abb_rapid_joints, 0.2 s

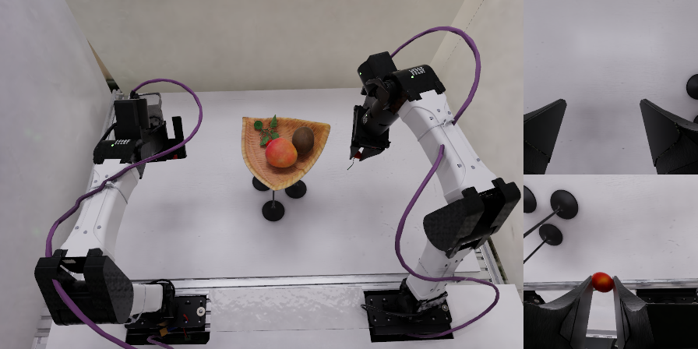R joints 16 106 115 -85 -1 28, 332 -182 236, 22 9 -97, -18 -98 -13, 23. L joints 0 80 71 -35 0 -4, 375 307 210, 71 1 -70, 5 -100 4, 87. Camera -97 42 888, 50 2 -87, -1 -100 -2
T_ROB_R: MoveAbsJ [16.3,105.8,115.0,-85.1,-1.5,28.3], vmax, fine, tool0;
T_ROB_R: g_MoveTo 22.6;
T_ROB_L: MoveAbsJ [0.1,80.4,70.6,-35.1,0.4,-3.8], vmax, fine, tool0;
T_ROB_L: g_MoveTo 86.6;

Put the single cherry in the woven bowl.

T_ROB_R: MoveAbsJ [23.3,98.9,118.2,-84.1,-4.4,34.7], vmax, fine, tool0;
T_ROB_R: g_MoveTo 0.0;
T_ROB_L: g_MoveTo 87.3;
